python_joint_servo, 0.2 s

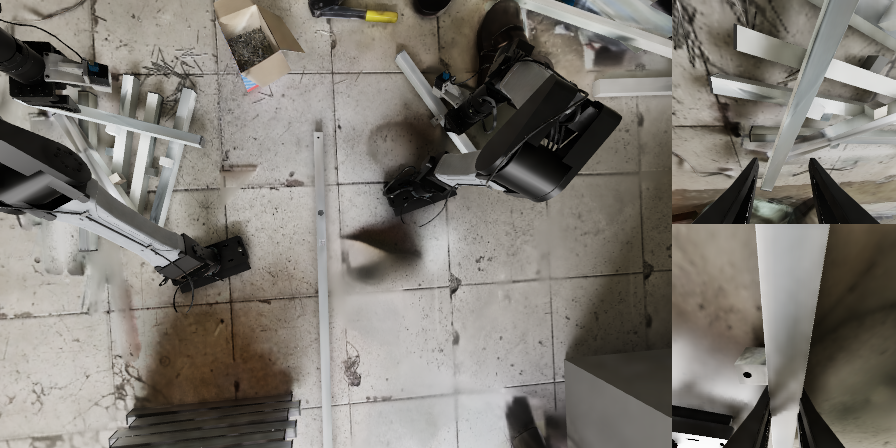R joints -47 79 35 -47 1 -65, 128 -436 19, -1 -1 -100, 30 -95 0, 25. L joints 11 127 120 -83 -6 115, 419 397 125, -2 11 -99, -97 26 5, 52. Camera -2 5 708, -3 -7 -100, -33 -94 8
right.servo_j([-0.817, 1.371, 0.612, -0.813, 0.009, -1.127])
right.gripper.move(0.025)
left.servo_j([0.187, 2.223, 2.100, -1.448, -0.110, 2.014])
left.gripper.move(0.052)

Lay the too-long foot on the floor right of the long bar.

right.servo_j([-0.815, 1.363, 0.597, -0.816, 0.003, -1.122])
right.gripper.move(0.000)
left.servo_j([0.190, 2.219, 2.066, -1.455, -0.129, 2.044])
